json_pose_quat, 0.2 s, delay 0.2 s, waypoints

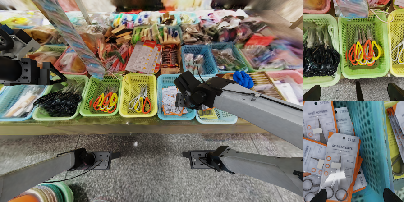R 275 -202 125, 35 -17 -92, -21 -97 10, 75. L 277 353 328, 47 -2 -88, -2 -100 2, 92. Camera 54 -11 575, 46 0 -89, -1 -100 -1
{"right": {"position": [0.275, -0.202, 0.125], "rotation": [0.071, 0.976, -0.095, 0.185], "gripper": 0.075}, "left": {"position": [0.277, 0.353, 0.328], "rotation": [0.010, 0.971, -0.007, 0.240], "gripper": 0.092}}

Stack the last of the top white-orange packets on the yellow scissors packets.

{"right": {"position": [0.284, -0.188, 0.121], "rotation": [0.075, 0.966, -0.147, 0.197]}, "left": {"position": [0.277, 0.352, 0.329], "rotation": [0.010, 0.971, -0.007, 0.241]}}
